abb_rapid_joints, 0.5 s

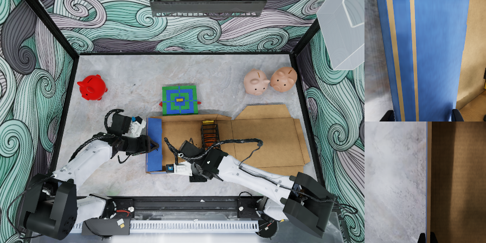R joints 59 93 56 -40 -9 -33, 141 -19 58, -1 27 -96, 100 4 0, 3. L joints -15 85 40 -29 32 -25, 238 142 52, 8 -58 -81, 5 -81 58, 52. Camera 39 10 893, 35 0 -94, 0 -100 0
T_ROB_R: MoveAbsJ [59.2,92.7,55.5,-40.0,-9.0,-33.0], vmax, fine, tool0;
T_ROB_R: g_MoveTo 2.6;
T_ROB_L: MoveAbsJ [-15.3,85.2,39.7,-28.6,32.1,-24.7], vmax, fine, tool0;
T_ROB_L: g_MoveTo 51.5;

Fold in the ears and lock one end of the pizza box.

T_ROB_R: MoveAbsJ [59.3,92.7,55.5,-39.9,-9.6,-32.9], vmax, fine, tool0;
T_ROB_R: g_MoveTo 0.0;
T_ROB_L: MoveAbsJ [-24.5,90.0,46.8,-35.0,12.7,-31.2], vmax, fine, tool0;
T_ROB_L: g_MoveTo 44.4;
